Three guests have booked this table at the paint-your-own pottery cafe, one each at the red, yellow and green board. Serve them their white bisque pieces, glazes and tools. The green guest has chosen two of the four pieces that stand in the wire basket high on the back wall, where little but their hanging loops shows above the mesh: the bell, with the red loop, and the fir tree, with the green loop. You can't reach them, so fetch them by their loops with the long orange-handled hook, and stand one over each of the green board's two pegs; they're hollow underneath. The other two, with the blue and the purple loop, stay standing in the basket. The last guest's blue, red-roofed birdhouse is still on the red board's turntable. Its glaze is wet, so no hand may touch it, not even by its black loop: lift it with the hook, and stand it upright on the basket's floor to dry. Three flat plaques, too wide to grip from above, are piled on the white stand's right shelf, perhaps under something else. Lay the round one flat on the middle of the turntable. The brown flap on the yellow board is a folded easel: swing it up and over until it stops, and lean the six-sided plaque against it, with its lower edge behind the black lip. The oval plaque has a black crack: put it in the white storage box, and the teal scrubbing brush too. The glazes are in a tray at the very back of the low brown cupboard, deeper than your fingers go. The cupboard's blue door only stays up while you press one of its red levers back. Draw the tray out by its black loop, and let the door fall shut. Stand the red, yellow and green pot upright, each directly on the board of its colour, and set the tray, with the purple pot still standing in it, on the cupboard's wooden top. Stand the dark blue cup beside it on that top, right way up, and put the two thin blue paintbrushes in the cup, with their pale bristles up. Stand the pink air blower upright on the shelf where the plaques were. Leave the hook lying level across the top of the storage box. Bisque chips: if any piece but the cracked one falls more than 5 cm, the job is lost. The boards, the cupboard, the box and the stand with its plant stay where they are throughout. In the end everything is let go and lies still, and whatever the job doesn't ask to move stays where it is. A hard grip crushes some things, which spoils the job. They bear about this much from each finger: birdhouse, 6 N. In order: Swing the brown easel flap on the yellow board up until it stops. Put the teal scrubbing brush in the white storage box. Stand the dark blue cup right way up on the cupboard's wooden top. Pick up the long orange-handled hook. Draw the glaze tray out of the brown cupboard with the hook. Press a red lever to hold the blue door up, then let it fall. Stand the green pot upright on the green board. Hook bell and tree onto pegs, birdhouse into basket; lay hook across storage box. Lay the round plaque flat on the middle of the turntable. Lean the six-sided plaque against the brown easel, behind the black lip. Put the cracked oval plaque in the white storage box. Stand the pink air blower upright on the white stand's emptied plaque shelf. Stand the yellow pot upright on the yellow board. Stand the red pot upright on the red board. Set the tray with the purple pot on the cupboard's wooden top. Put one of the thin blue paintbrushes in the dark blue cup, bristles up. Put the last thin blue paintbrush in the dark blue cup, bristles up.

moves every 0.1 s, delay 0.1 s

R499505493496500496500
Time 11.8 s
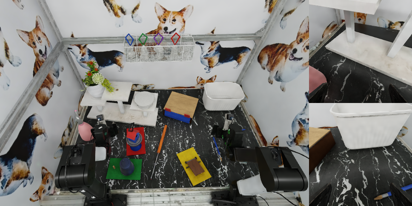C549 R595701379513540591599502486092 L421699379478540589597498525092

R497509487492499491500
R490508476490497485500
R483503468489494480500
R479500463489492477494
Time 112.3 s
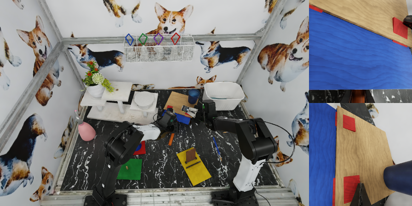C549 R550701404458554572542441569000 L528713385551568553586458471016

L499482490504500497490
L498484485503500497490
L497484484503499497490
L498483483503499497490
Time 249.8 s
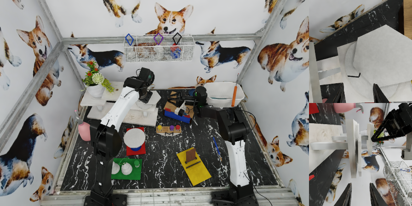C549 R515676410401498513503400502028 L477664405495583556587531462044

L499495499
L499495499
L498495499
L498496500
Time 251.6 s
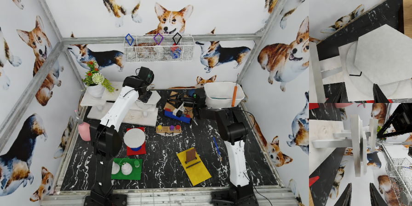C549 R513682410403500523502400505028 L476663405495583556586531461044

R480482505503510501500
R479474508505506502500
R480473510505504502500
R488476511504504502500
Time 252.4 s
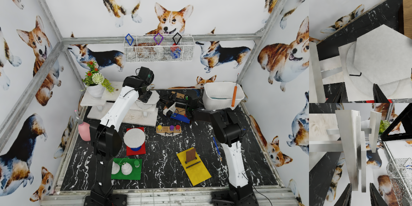C549 R503677412404498529503400502028 L476663405495583556586531461044

R493495505501501500500
R495495505
R497495505
R499495504
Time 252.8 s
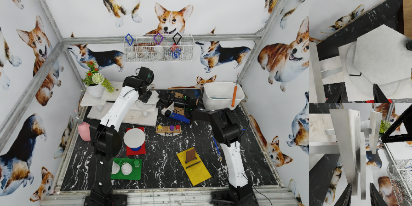C549 R501677412404498529502400502028 L476663405495583556586531461044

R500495504
R500494504
R500494504
R500495504
R500497502
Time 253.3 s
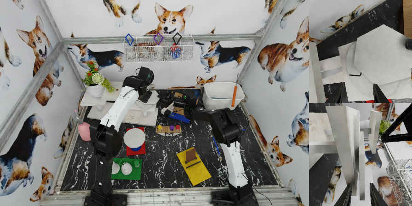C549 R501677413404498529502400501028 L476663405495583556586531461044

R500499501500500500472
R500500500500500500472
R500499500500500500490
R500499500500500501494
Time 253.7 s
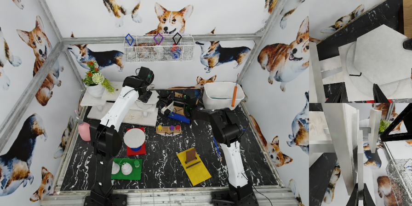C549 R501676413405498530502400501007 L476663405495583556586531461044

R500499500500500501494
R500499500500500501494
hold
hold
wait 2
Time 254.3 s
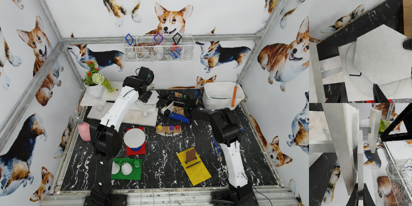C549 R501676413405498530503400501007 L476663405495583556586531461044

R500494500
R500490499
R500489500
R500487500
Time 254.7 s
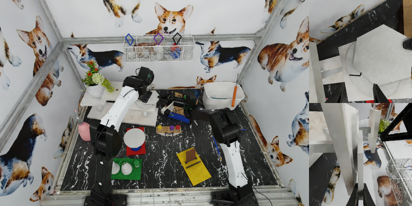C549 R501676413405498530503400502007 L476663405495583556586531461044

R500487500
R501488500
R501488499
R501488499
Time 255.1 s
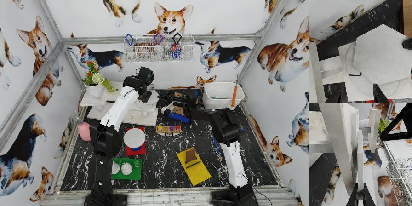C549 R501676413405498530503400502007 L476663405495583556586531461044

R501488499
R501488499
R501488499
R501488499
R501489499
R501490499
R501490499
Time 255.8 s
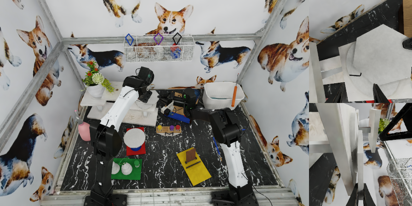C549 R501676413405499530502400504007 L476663405495583556586531461044

R500491499
R500494500
R500496500
hold
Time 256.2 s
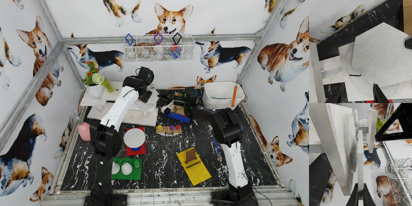C549 R501674413405498530503400503007 L476663405495583556586531461044

hold
R509503498497501497494
R518507495493502494494
R529505487489504491494
R538505481486505489494
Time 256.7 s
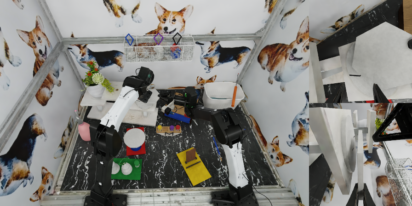C549 R502672412405501531501400505007 L476663405495583556586531461044

R536508481486505489494
R534510478485505489494
R532516473482505488494
R533519468480505488494
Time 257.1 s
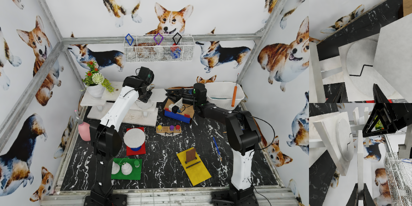C549 R514665406407510536494401513007 L476663405495583556586531461044

R525520475483504490494
R524520473483504490494
R524523469482504489494
R527524461479505488494
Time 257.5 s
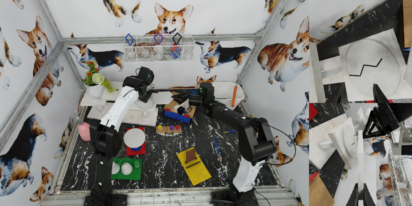C549 R521662399410521539488404525007 L476663405495583556586531461044

R522521469483503490494
R521520467483503490494
R520525464481503489494
R523526457478504488494
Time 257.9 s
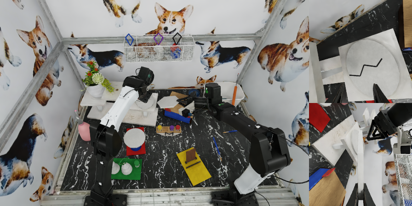C549 R527660389414532540482408535007 L476663405495583556586531461044

R522524452478504488494
R520524450478504487494
R518527448477503487494
R519528448476504487494
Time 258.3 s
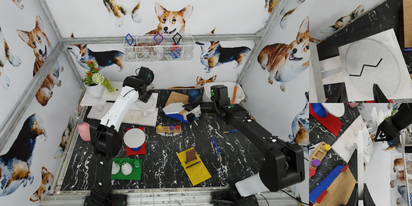C549 R534658377420544541477415547007 L476663405495583556586531461044

R518528447475503486494
R516526449476503487494
R517525449475504487494
R517521449476504487494
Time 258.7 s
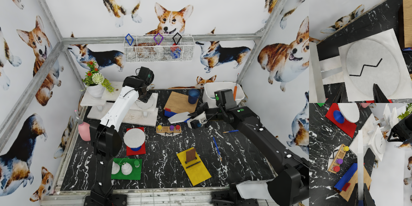C549 R539659361429560536470428562007 L476663405495583556586531461044

R516517451478504488494
R517516451478504488494
R518517449477505487494
R516518455478504488494
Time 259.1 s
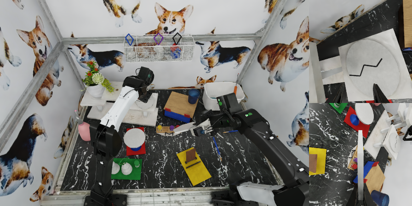C549 R543659350436570531467438571007 L476663405495583556586531461044

R517519453476505487494
R518520452475505486494
R514519461479504488494
R514522463478504487494
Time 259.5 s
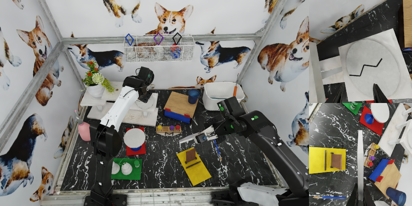C549 R548661337446581521464455582007 L476663405495583556586531461044

R514526465477504485494
R513534470475504482494
R512541476474504481494
R509549489473504479494
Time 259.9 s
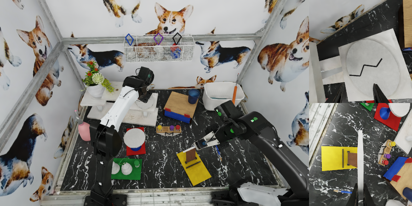C549 R551666330457590511463472589007 L476663405495583556586531461044

R507554497474504479494
R505552502475503480494
R504548503477502481494
R503540501480501484494
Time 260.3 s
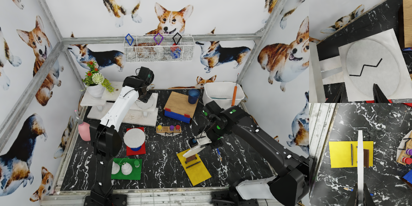C549 R551678333472596497464493593007 L476663405495583556586531461044

R501533500482500487494
R501527496486500491494
R501524493488499493494
R502521491490499495494
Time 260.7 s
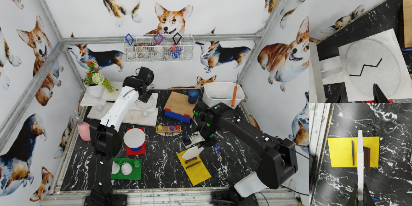C549 R551686336482597486465506593007 L476663405495583556586531461044

R503519490490499495494
R504518489490499495494
R504518489491500495494
R504517489491500496494
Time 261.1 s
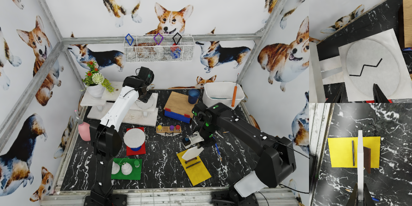C549 R551687336482597486465507593007 L476663405495583556586531461044

R504517489491499496494
R504516489491499496494
R503513491492499496494
R502510492494499498494
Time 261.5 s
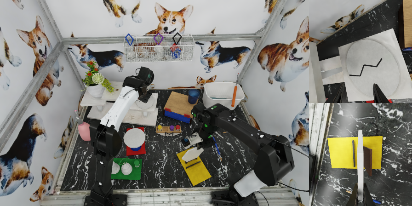C549 R551691336484597482465511593007 L476663405495583556586531461044

R502508494497499499494
R501508494
R501508495
R501508495
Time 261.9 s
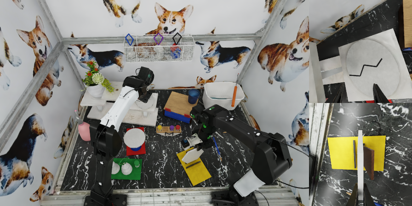C549 R551692336485597481465512593007 L476663405495583556586531461044

R501511494497499499494
R502513494496499499494
R502512494496499499494
R502512494496499499494
R502512493496499499494
R502512493496499499494
R502512494496499499494
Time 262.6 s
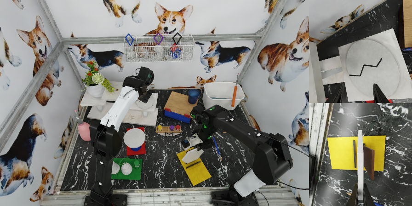C549 R551692335484597482465512593007 L476663405495583556586531461044

R501512494496499499494
R501511494496499499520
R502510494496499498520
R502509494496499498515
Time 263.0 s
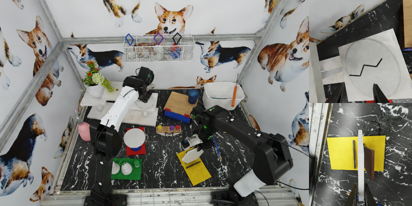C549 R551693335485597481465512593018 L476663405495583556586531461044

R501502495
R502500495
R502500494
R502500494
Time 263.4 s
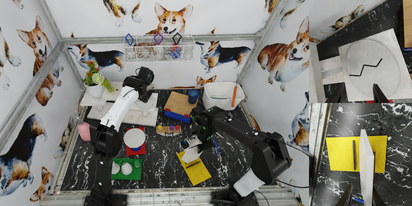C549 R551695335485597481465513593026 L476663405495583556586531461044

R502500494
R503500494
R503500495
R502500496
R501500498
hold
